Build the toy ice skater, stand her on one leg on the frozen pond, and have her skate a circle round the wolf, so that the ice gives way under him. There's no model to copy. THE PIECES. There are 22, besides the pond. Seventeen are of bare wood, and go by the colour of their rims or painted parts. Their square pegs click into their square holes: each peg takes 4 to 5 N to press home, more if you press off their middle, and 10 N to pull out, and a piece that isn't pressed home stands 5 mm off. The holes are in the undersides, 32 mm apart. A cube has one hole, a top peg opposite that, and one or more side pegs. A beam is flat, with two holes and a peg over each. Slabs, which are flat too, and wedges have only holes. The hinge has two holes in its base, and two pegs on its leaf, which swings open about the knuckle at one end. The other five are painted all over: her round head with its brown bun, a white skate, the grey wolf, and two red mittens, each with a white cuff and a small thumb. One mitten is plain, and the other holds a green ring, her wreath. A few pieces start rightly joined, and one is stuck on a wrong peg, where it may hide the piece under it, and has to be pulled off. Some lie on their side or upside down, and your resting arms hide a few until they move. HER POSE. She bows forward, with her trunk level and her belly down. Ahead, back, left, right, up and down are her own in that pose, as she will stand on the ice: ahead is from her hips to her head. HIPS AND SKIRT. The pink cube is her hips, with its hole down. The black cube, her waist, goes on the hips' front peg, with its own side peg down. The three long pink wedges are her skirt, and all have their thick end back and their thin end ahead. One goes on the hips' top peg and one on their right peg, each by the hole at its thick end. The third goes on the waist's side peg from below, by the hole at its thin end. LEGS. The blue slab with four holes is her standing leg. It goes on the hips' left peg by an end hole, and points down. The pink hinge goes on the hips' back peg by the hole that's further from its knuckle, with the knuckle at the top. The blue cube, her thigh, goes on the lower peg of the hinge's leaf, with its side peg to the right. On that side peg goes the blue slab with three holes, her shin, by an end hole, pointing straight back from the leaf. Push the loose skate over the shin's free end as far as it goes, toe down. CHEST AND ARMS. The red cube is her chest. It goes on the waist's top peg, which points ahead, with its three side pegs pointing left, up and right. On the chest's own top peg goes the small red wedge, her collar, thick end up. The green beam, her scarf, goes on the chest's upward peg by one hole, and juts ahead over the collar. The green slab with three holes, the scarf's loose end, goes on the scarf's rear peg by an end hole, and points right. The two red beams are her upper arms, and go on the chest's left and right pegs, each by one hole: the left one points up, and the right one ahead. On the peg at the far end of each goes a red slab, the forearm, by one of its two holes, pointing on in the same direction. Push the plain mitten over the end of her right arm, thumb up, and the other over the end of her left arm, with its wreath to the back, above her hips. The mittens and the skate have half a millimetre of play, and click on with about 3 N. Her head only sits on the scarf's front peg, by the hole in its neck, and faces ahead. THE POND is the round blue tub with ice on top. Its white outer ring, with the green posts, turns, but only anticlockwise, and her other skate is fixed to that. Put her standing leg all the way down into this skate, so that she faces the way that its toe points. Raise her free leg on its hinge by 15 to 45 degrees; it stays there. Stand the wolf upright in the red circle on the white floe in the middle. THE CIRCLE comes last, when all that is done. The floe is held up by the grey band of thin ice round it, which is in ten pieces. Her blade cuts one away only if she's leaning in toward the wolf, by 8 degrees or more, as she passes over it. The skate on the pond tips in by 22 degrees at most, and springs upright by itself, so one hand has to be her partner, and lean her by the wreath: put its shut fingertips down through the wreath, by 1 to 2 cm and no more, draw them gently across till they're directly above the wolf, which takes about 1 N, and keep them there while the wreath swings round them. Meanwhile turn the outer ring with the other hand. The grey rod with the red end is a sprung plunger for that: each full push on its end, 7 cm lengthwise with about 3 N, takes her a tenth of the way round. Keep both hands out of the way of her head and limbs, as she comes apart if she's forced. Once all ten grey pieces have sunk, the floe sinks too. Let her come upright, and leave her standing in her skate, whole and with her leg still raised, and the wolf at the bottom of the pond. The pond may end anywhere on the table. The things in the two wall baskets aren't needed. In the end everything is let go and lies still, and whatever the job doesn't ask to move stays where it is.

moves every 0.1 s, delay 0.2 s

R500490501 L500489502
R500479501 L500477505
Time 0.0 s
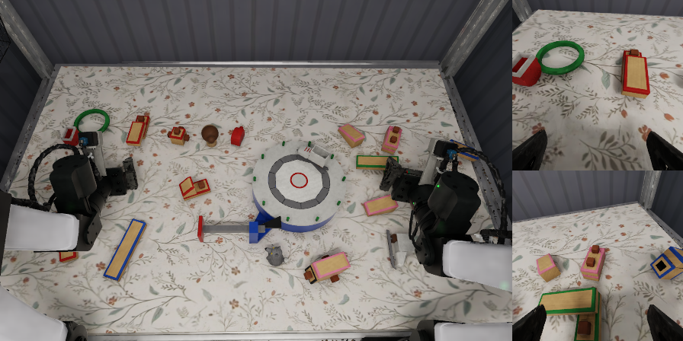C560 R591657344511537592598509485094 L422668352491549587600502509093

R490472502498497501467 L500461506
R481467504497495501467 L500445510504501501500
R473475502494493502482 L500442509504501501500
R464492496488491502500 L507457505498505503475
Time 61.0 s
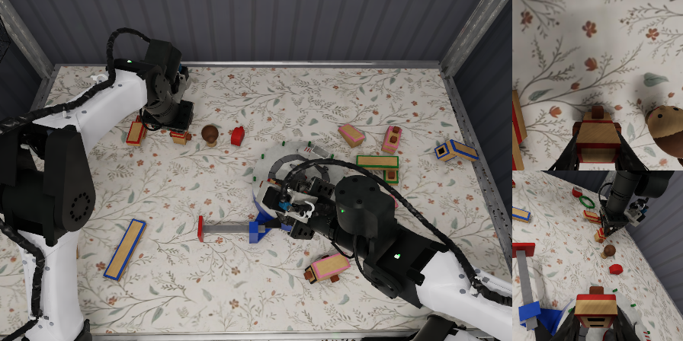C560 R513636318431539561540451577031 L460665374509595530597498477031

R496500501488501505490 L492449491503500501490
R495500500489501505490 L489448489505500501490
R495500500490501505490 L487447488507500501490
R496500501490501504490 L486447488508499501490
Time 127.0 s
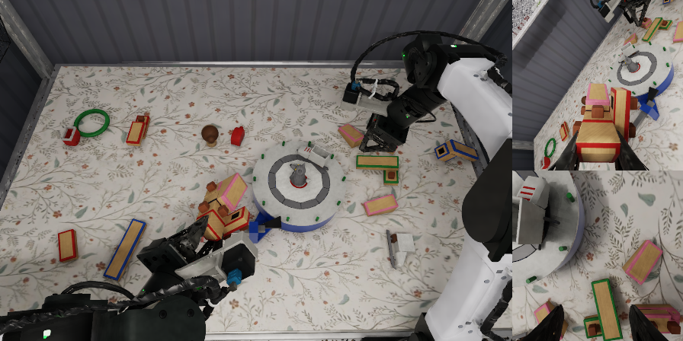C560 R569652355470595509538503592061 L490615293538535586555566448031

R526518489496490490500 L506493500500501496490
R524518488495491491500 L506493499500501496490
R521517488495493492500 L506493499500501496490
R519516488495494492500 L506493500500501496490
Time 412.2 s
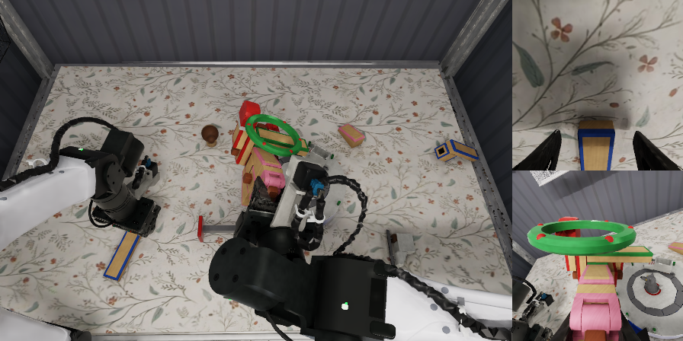C560 R510612309491528596593536499031 L442674314501600501595499469068

L498506494
L498507494
L498507494
L499506494
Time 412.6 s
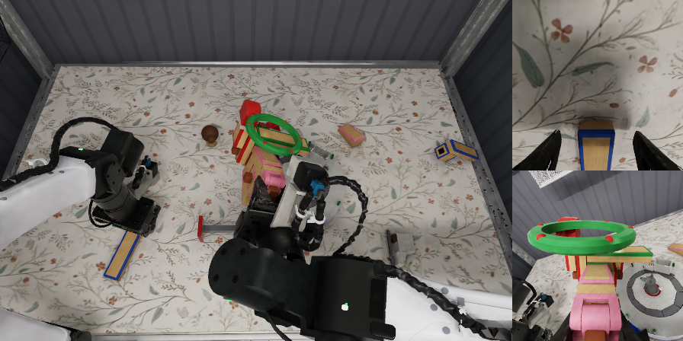C560 R510611309491527596593536498031 L442674314501600501595499469068

L498506494
L498506494
L498506494
L498506494
L498506494
L499505495
L499504497
L499504497
L499504497
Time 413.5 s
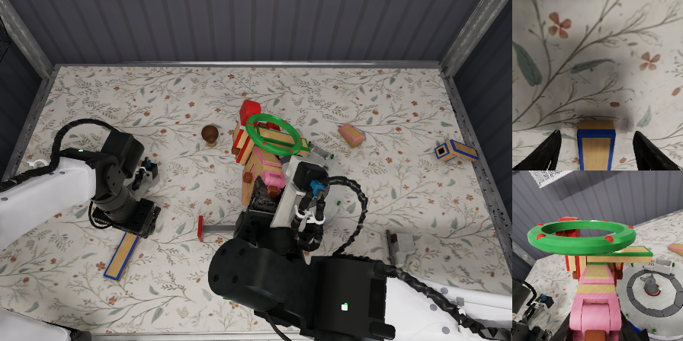C560 R510612309491527596593536498031 L442674313501600500595499469068

L499504497
L499504497
L499504497
L499502498
L500501499
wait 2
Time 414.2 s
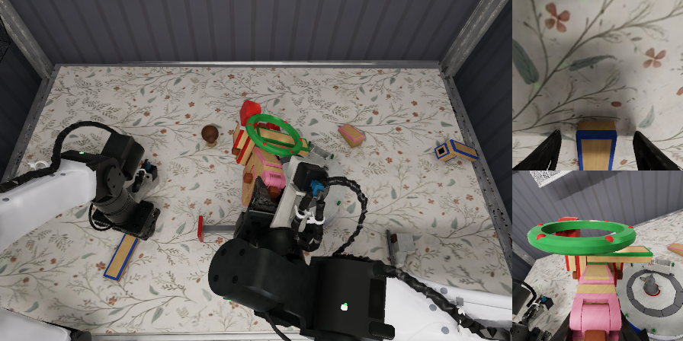C560 R510612309491527596593536498031 L442675313501600500595499469068

L499501500500500501460
L499501500500500501460
L500500500500500501460
L500501499500500500470
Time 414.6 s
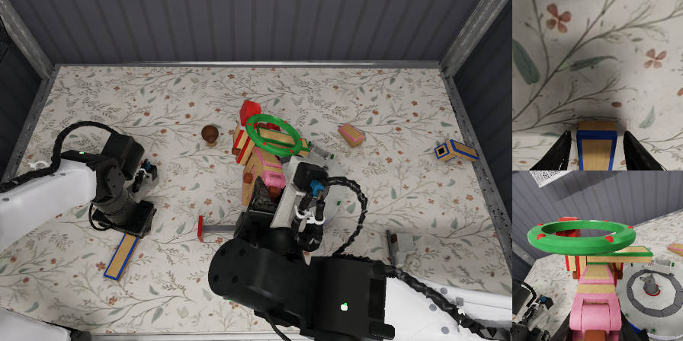C560 R510612309491527596593536498031 L442675313500600500595500469031

L499501499500500500471
L500501500500500500471
L500501499
L500490500
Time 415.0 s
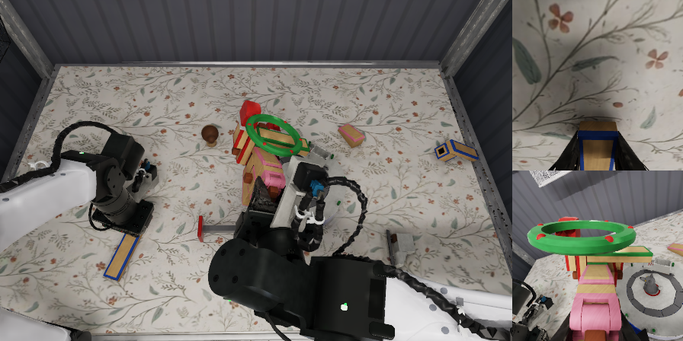C560 R510612309491527596593536498031 L442675313500600500595500470031

L500479501
L506461502501502496490
L513445505503505493490
L524445507505509486490
L532455505505513481490
L538467501503516478490
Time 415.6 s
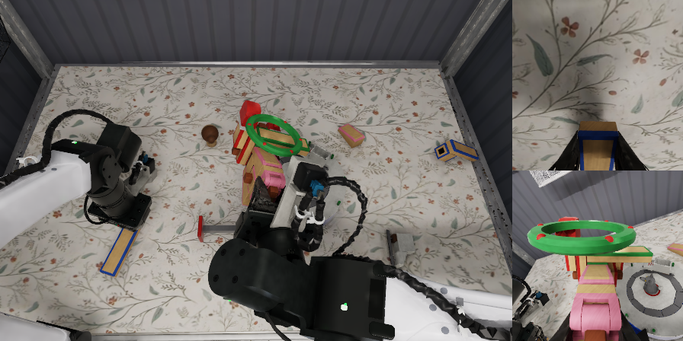C560 R510612309491527596593536498031 L443665315503600502595498469031

L541471502504518476490
L543467505507519475490
L544463508510519474490
L544460508512519473490
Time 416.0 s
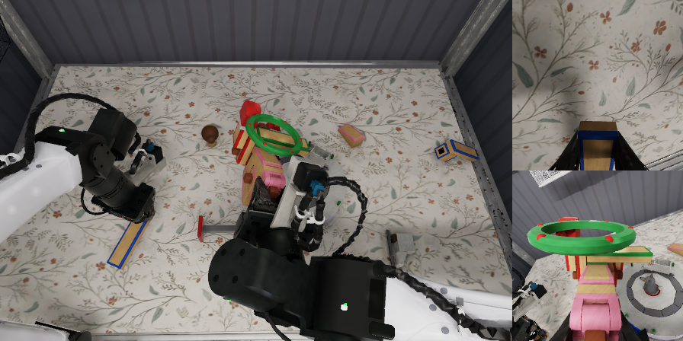C560 R510612309491527596593536498031 L452659315522598501588481458031

L543456509513519473490
L543453509515519473490
L543450509516520473490
L542448507517520472490
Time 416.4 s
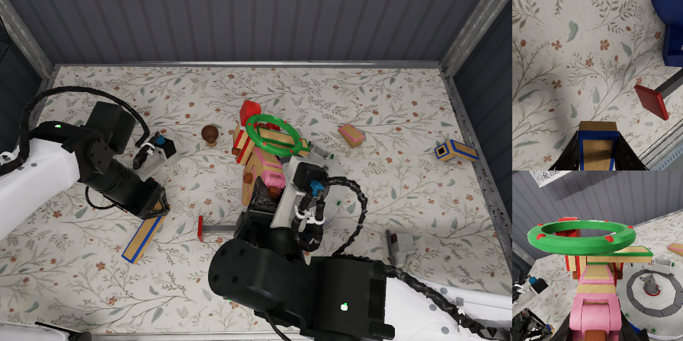C560 R510612309491527596593536498031 L462653316541591501576466445031

L540446507518520472490
L538444505519520472490
L537442504520520472490
L536439502521520472490
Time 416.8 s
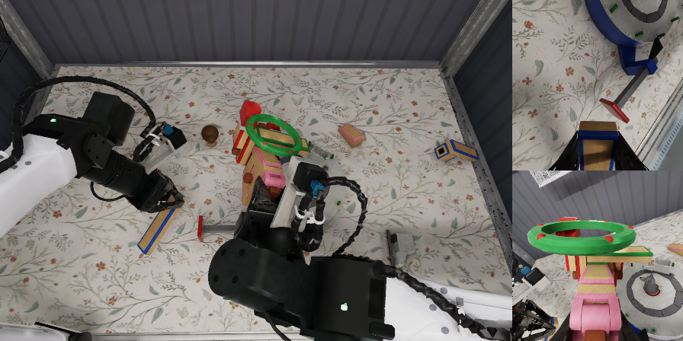C560 R510612309491527596593536498031 L471645317559581501560457432031

L535437500522520471490
L533435498522519471490
L531434496522519471490
L529432495523519471490
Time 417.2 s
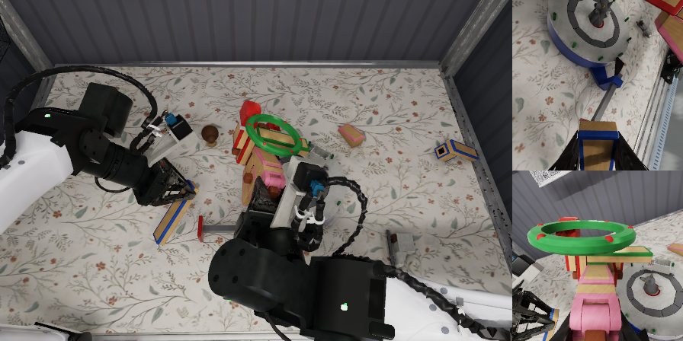C560 R510612309491527596593536498031 L478635317574567500541455421031

L528431493524519471490
L530439492522517474490
L530447491520515477490
L528455492518513480490
